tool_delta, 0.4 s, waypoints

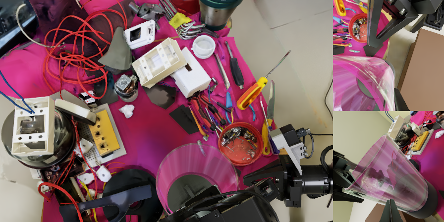R 171 660 69, -98 18 1, 15 79 59, 0. L 112 635 6, 36 91 19, 51 -2 -86, 11. Camera 863, 0 95 31, 100 0 0

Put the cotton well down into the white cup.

R500500500500500500500 L521485484508511501489
